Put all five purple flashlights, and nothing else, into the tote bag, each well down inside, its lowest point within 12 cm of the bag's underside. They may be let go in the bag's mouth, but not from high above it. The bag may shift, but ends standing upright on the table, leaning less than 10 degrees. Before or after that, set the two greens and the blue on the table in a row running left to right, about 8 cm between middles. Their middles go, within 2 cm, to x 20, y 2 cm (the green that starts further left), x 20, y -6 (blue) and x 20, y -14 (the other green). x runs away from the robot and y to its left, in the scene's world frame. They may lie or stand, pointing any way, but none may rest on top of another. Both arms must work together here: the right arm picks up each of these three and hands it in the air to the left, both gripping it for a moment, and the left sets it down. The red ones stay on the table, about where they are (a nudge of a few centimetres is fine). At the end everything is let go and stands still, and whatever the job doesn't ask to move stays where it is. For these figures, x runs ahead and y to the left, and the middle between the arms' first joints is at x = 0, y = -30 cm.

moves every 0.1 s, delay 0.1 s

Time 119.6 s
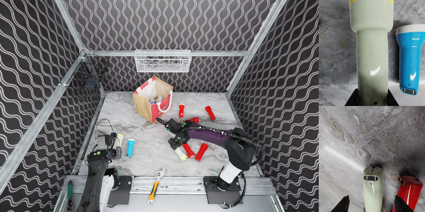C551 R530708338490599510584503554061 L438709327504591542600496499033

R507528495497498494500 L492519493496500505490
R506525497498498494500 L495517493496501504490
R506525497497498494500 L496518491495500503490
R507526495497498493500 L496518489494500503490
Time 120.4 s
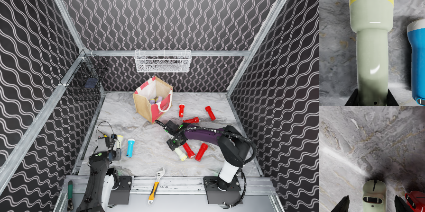C551 R528715340490599511584502555061 L436713328501590543600499499033

R509520494497499493500 L498514488494499502490
R510517493497499493500 L498512488494499502490
R511516492497499493500 L498512488494499502490
R511516492496499493500 L498512488494499502490
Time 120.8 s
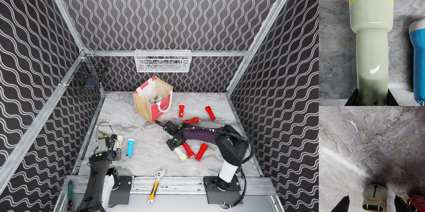C551 R528716340490599511584502555061 L436714328501590543600499499033

R511516491496499493500 L498512488494499502490
R510515491496499494500 L498510489494499502490
R508509493497499495500 L499506492496500501490
R505504495498499497500 L500504494497500500490
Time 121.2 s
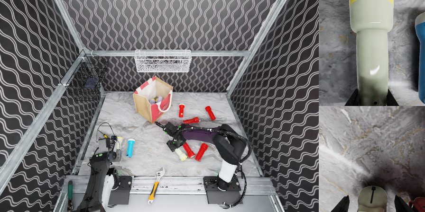C551 R529719339494599509584500555061 L435716327499591541600501500033

R502500497 L500503495
L500502496
L500501498
hold
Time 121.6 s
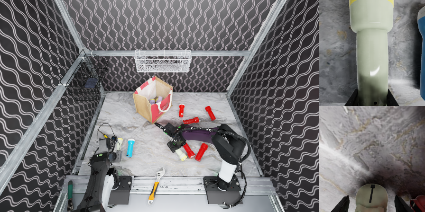C551 R530720338496600507583499556061 L435717325500592539600501499033

hold
hold
hold
hold
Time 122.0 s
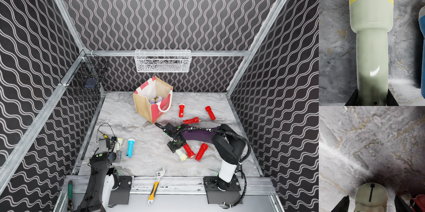C551 R531720338497600507583499556061 L435717325499592539600501499033

hold
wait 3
R499499501501500501460 L501500501500500500519
R499500501501500501460 L501500501500500500519
R499500501500500501460 L501500501500500500517
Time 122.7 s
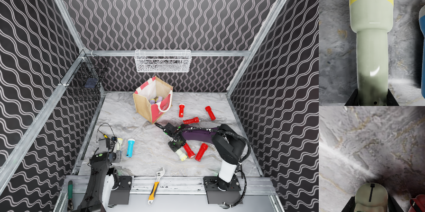C551 R531720338497600507583499556039 L435717325499592539600501499042

R499500501500500501467
R499500501500500501467
R499500501500500501467
R499495501 L500495499
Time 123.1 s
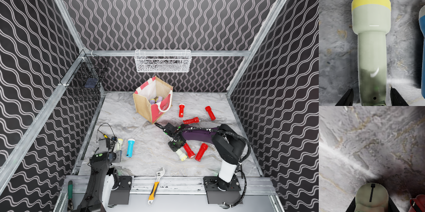C551 R531720338497600507583499556035 L435717325499592538600501499051

R500490500 L500491497
R500476500500501501490 L500479491
R499462501499503502490 L499468487
R495454506498508508490 L513455489501499496500
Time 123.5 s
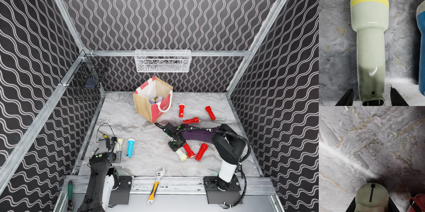C551 R531718338497600506583499556035 L435715324499592539600501499051

R493452508497514513490 L526451489499499491500
R492462508495516514490 L537458489497498486509
R493470509494516512490 L537465489497495483509
R491475508494515512490 L535470491497492481505
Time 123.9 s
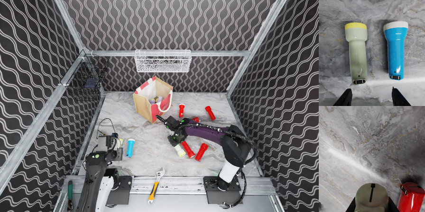C551 R528707341488599507587507548035 L443700324508590543600494495057

R492479505496511510490 L524478493497491485500
R490479507496512511490 L525475496498492485500
R487477509497512512490 L528473498499493484500
R484473514497514514490 L534469500500494482500
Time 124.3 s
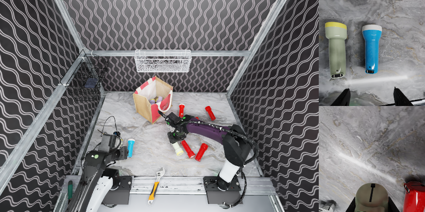C551 R525704343481598504591516538035 L453693322520589541598479499059

R482471517497515516490 L536467502500494480500
R480471518497516517490 L537467504500493478500
R481475516498514516490 L531470506501493480500
R477474517498515517490 L534470507502495477500
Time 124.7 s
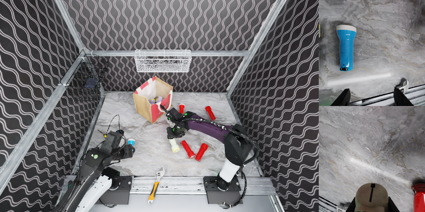C551 R521698347471595505593527526035 L464686321535585540592462500059

R475472519498517519490 L537468508502496475500
R479474518499514517490 L530472508503497480500
R478474519499515518490 L533473508503498478500
R477473520499516520490 L535475510503498475500
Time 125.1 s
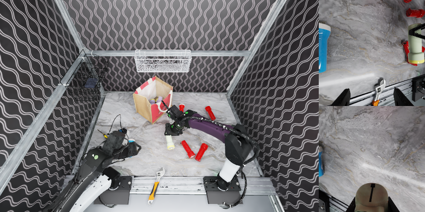C551 R516695351461592508591538513035 L473681322550577541583445503059

R478473519499514519490 L540479512503500472500
R480474518500512517490 L542485512502501470500
R486478513501508513490 L541489514502501472500
R490481510501505510490 L538488514503502475500
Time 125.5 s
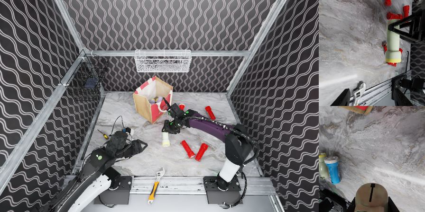C551 R512692354451587511587549501035 L484679324566564540568427504059

R493483508502504508490 L533486514504501478500
R495485507502503507490 L527486514504501482500
R496485506502502506490 L520485511504501486500
R496486506502502506490 L517486510505501488500
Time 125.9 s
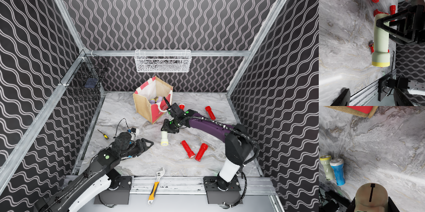C551 R510691355449585512586551499035 L492680327576552539555417505059

R497487505502501505490 L514488508505501490500
R498488504502501504490 L513492506504501492500
R498491502 L512493506503501493500
R499495501 L512493506503501493500
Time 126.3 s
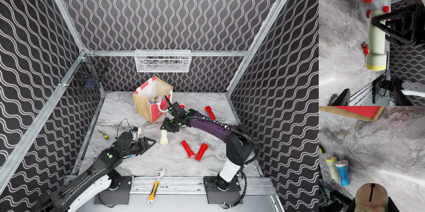C551 R510689356446583514584555498035 L496680329580546539549413503059

L511494507503500493500
L508493505503500494500
L506492504503500495500
L504491503504500496500
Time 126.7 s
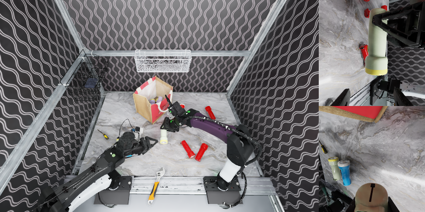C551 R510688356445582514583556498035 L499681330581544538546411504059

L503492502503500497500
L502494501503501498500
L501495501503500498500
L501496501
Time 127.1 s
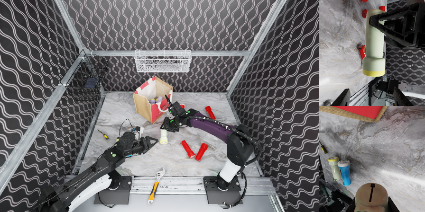C551 R510688356445582514583556498035 L499680330582542539545411503059

L500497501
L500497501
L500498500
hold
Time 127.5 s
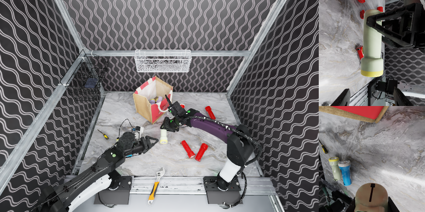C551 R509687357445582515583556498035 L499679331583541539543410502059

hold
hold
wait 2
L505505504
L510509508501501501500
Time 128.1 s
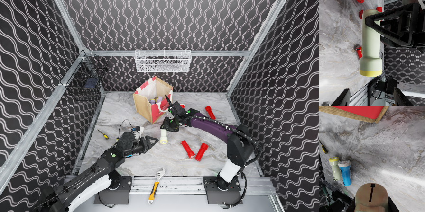C551 R509687357445582515583556498035 L500678330583540539543410501059

L516512513
L518514515502500502500
L517508514504500500500
L512500512506500499500
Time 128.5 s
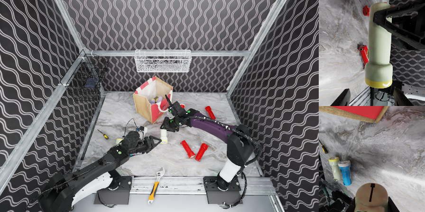C551 R509687357445582515583556498035 L504685332582544536546411503059

L510496512506499498500
L510498510505499498500
L510500508503499499500
L509500508
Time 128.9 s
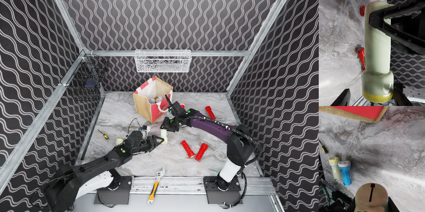C551 R509687357445582515583556498035 L508685334583542536545411500059

L507499508
L507498509
L507498509
L506497508
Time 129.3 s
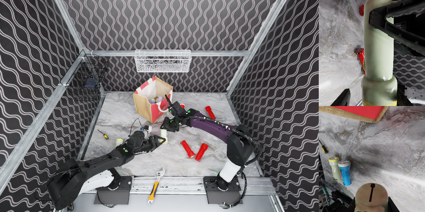C551 R509687357445582515583556498035 L510687335583542536545411499059

L504496507
L503496506
L502495506501498500460
L502495506501498500460
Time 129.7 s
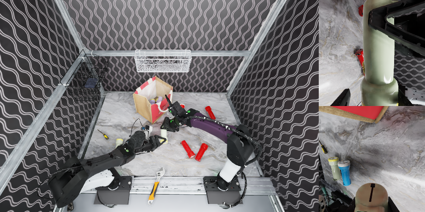C551 R510687357445582515583555499035 L511686336584540537544410497051

L499502505499498502460
L499502503499498501460
R499501498 L499502503499498501460
L498502502
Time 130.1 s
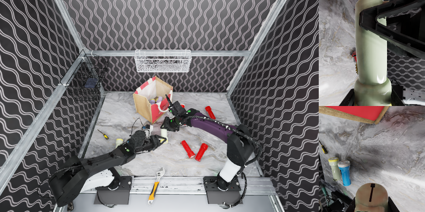C551 R510687357445582515583556499035 L512685336584539537544410497044

L498502502
L499502502
L499502502
L498502502
L498502502
L498502502
L499502502
L499502502
L499502502
L498502502
L498502501
L498502501
R500501499499500500522 L498502501
R500501499499500500522 L498502501
R500501499500500500520 L499502501
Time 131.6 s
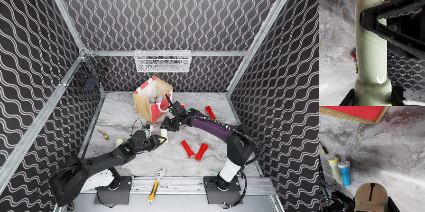C551 R510687357445582515583556497045 L511687337582542539545411499044

L504493496502504497490
L507488494503507495490
L508488494503507495490
R506494499 L507488494503506495490
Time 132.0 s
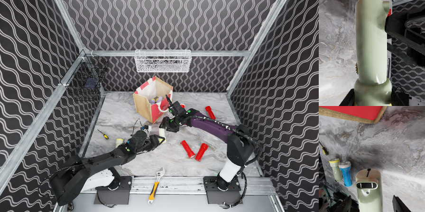C551 R510687357445582515583556495055 L510689338579545542549413503044

R511486497 L507489495503506496490
R520474496 L501489494503505498490
R527463496 L495490493502503500490
R529457497 L491491493
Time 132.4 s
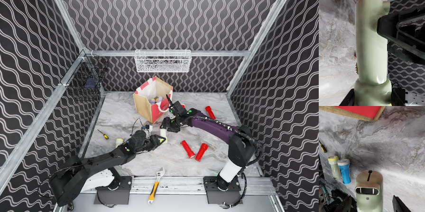C551 R512685355446583514584555498055 L511686337583541539545411499044

R533462509501504501500 L486500493499500508490
R535472517500508501500 L484509492496500515490
R537482522499510501500 L482514493495500519490
R537488525499513500500 L480514494496499520490
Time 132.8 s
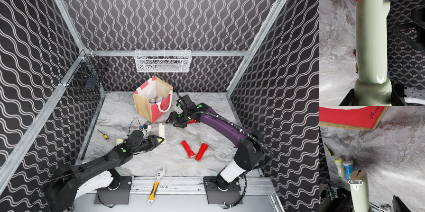C551 R521675359446582519583556493055 L508683335582543538548412497044

R535489527500513500500 L476517494496498522490
R532488528501514500500 L474520494496497522490
R529489526501511500500 L469523493496497526490
R526492524501509500500 L465524492496497528490
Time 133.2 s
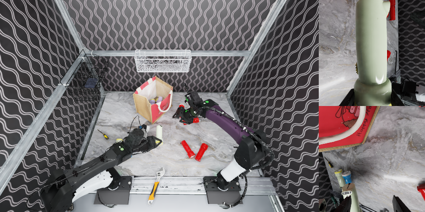C551 R531675366449583524581555483055 L504685333576555536559420497044

R517495516500506500500 L461526490497498530490
R510498509500503499500 L459527489497498532490
R504500504 L458529488498498533490
R503500504 L458529488498498533490
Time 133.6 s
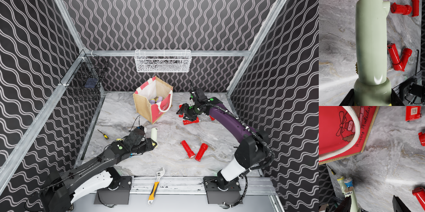C551 R537672372450582529580556478055 L495691331559573536578437499044

R503500504 L459529488499499533490
R503500504 L459529489500498534490
R503500504 L460529491500498534490
R502501502 L461527493501498534490
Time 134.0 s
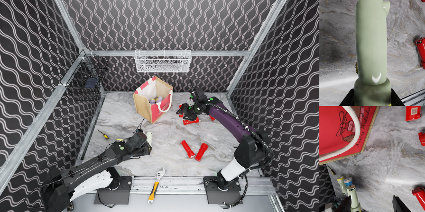C551 R537672372450582529580556478055 L487699327538586535592460498044

R502501501 L463528495503497534490
R502501501 L466527496504497533490
L471519498504496526490
L473518501504495519490
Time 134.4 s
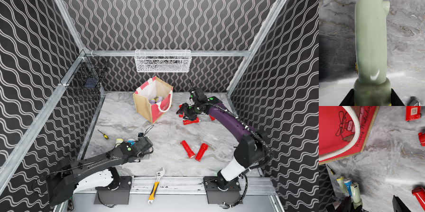C551 R537672372451582528580556478055 L482707325516592535599485495044

L476517501503495515490
L478520500502495513490
L479521498501495513490
L481516498502496511490
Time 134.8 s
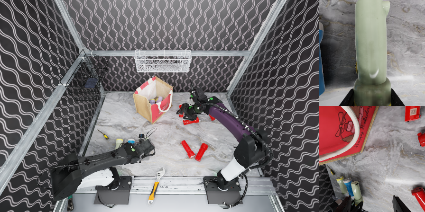C551 R537673372451582528580556477055 L480710326509592538600492496044

L483513498502497510490
L482513499502497509490
L481515498501496509490
L481514497500497509490
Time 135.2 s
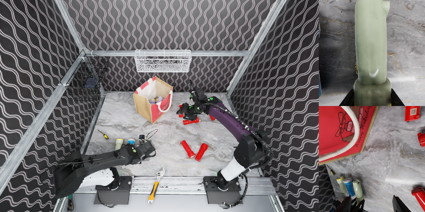C551 R537673372451582528580556477055 L480713326507592539600494496044

L482513497500497509490
L482512498501497509490
L482511497500497509490
L481509497500497510490
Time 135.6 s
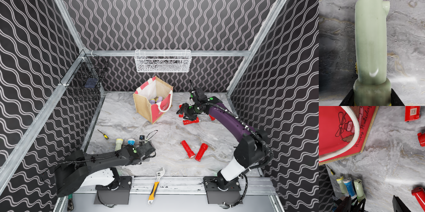C551 R537673372451582528580556477055 L480715326507592539600494496044

L481507497500497510490
L481507496500497510490
L481506497500497509490
L482506496500497509490
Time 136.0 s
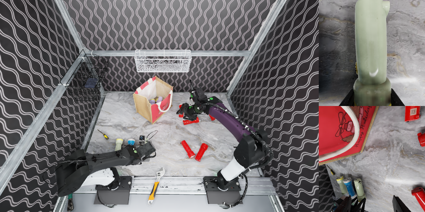C551 R537673372451582528580556477055 L479716326506592539600495497044

L485505496500498507490
L490503497500499505490
L495501498
L498501499
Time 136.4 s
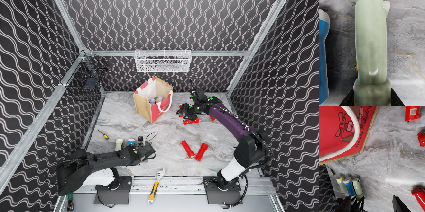C551 R537673372451582528580556477055 L475717325499592540600502499044

hold
hold
hold
L501500500499500499519
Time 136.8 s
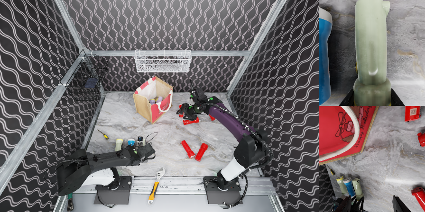C551 R537673372451582528580556477055 L475717325498592540600502499044

L501500499499500499519
L501500499499500499517
hold
hold
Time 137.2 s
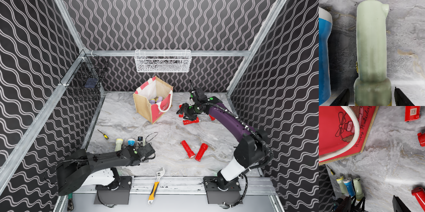C551 R537673372451582528580556477055 L475717325498592540600502499061

hold
L501496497
L501492496
L501480491
L502469487
L504451487
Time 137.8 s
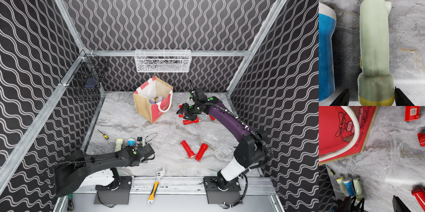C551 R537673372451582528580556477055 L474715323498592539600503499061

L502439489501498500500
L497445491500498502500
L491456491500497504500
L486476494499497506500
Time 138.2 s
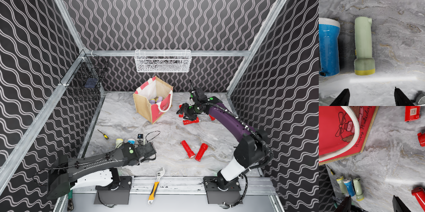C551 R537673372451582528580556477055 L478698321503591540600497497061

L488488496500498505500
L492493499500498503500
L496493501
L499492503
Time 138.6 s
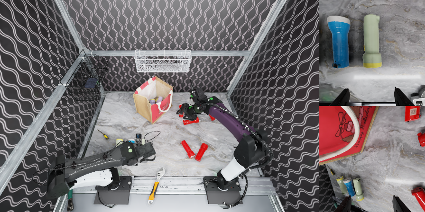C551 R537673372451582528580556477055 L475696319498592538600502499061

L500492503
L502492503
L502494503
L501497502
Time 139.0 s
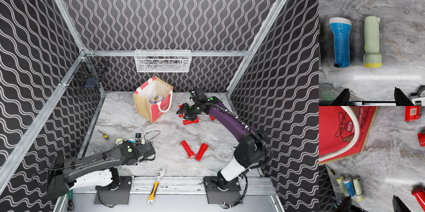C551 R537673372451582528580556477055 L475694319498592539600502499061

hold
hold
hold
hold
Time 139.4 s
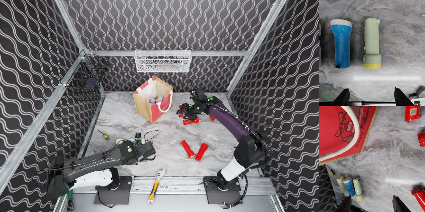C551 R537673372451582528580556477055 L475694319498592540600502500061

hold
hold
hold
hold
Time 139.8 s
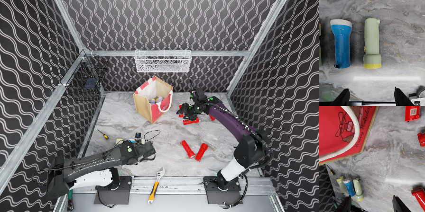C551 R537673372451582528580556477055 L475694319498592540600502500061

hold
hold
hold
hold
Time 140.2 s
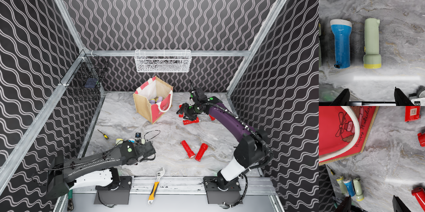C551 R537673372451582528580556478055 L475694319498592540600502500061

hold
hold
hold
hold
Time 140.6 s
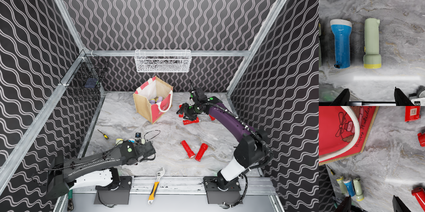C551 R537673372451582528580556478055 L475694319498592540600502500061

done
